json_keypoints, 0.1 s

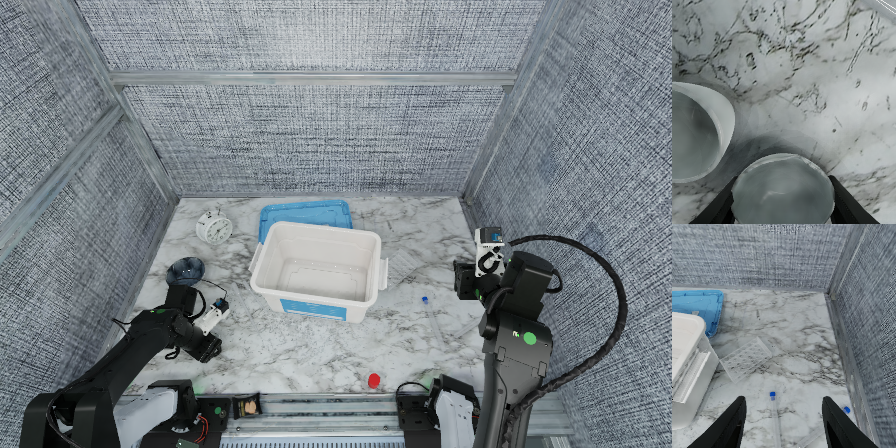R 232 -347 306, 86 -4 -51, -2 -100 4, 54. L 163 290 18, 16 -9 -98, -52 -85 0, 63. Camera -131 -53 877, 64 -1 -77, -1 -100 0
{"right": {"points": [128.5, -342.3, 366.8, 232.7, -310.2, 304.6, 231.2, -384.1, 307.8]}, "left": {"points": [143.8, 301.7, 136.3, 141.1, 254.8, 18.3, 184.6, 325.9, 18.4]}}

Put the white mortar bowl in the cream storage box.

{"right": {"points": [128.5, -342.2, 366.6, 232.8, -310.0, 304.4, 231.1, -384.3, 307.6]}, "left": {"points": [143.9, 301.5, 139.4, 152.0, 272.9, 21.2, 174.1, 309.0, 21.6]}}
